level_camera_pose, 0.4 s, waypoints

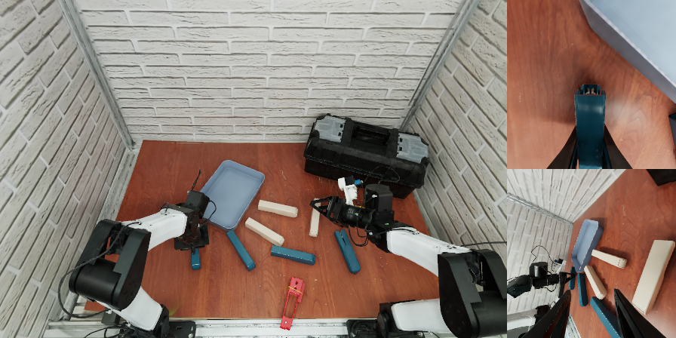R 209 734 464, -76 40 52, 55 82 18, 57. L -182 857 400, -4 98 19, 98 1 18, 25. Camera 877, 1 77 64, 100 -1 0
R552684366424540552555582518057 L455714350496598519598501518025

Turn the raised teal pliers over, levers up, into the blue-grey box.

R537671359406506532509599510056 L457702348505598521598491518000
